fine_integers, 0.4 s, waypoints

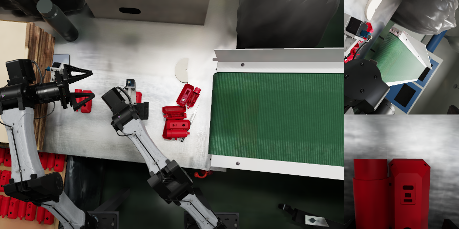R 447 76 23, 32 2 -95, -4 -100 -3, 86. L 476 171 276, 27 -90 -35, 54 -16 83, 94. Camera 286 -92 1083, 12 1 -99, 0 -100 -1
44710,7579,2325,-30733,731,-4989,8596,47627,17146,27592,17829,7328,-1331,9388

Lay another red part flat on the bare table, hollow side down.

44721,4579,10325,-30450,778,-5453,9456,47428,16945,27592,17855,7271,-1205,9460
